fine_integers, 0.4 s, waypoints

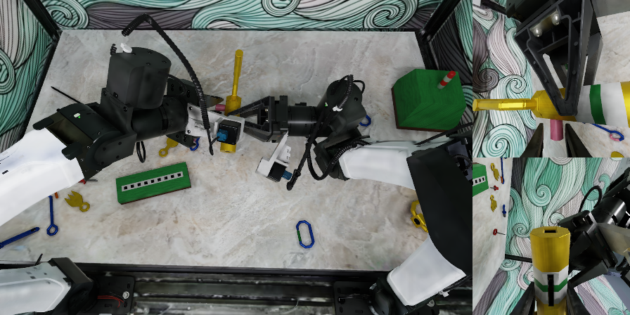R 298 -2 219, -1 100 5, -28 -5 96, 28. L 319 35 233, 56 -60 -57, -63 14 -76, 22. Camera -2 -18 698, 42 3 -91, 2 -100 -2
29799,-189,21894,-2991,20190,21284,2831,31856,3531,23303,-14033,22383,-13570,2183

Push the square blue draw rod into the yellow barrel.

30062,-192,21901,-2676,20064,21129,0,30676,7561,23804,-14649,21993,-12755,2170
